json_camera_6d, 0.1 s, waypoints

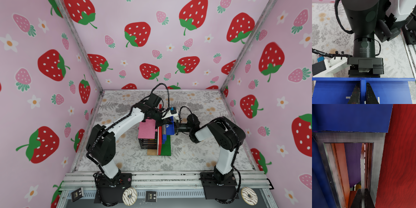R 55 155 822, -100 1 5, 4 61 79, 3. L 89 112 773, 76 42 49, -2 78 -63, 7. Camera 878, 0 -62 -78
{"right": {"position": [0.055, 0.155, 0.822], "rotation": [0.025, -0.789, 0.614, 0.044, 0.614, 0.788], "gripper": 0.003}, "left": {"position": [0.089, 0.112, 0.773], "rotation": [0.646, -0.468, -0.603, -0.021, 0.778, -0.628], "gripper": 0.007}}

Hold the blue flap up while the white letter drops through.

{"right": {"position": [0.043, 0.149, 0.821], "rotation": [0.032, -0.791, 0.611, 0.046, 0.612, 0.790], "gripper": 0.000}, "left": {"position": [0.089, 0.112, 0.774], "rotation": [0.652, -0.461, -0.603, -0.022, 0.783, -0.622], "gripper": 0.003}}
